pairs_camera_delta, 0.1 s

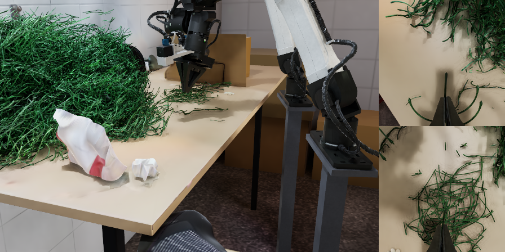R 4 -171 1255, -8 99 -11, -96 -5 26, 2. L -8 -101 1012, -22 97 7, -68 -20 70, 3. Camera 337, 0 -96 -29

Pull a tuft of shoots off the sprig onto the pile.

R: position x=-14 y=+4 z=+26 rotation rx=+3.1 ry=+6.0 rz=+1.2 grip=-2 | L: position x=+0 y=+0 z=+0 grip=-3
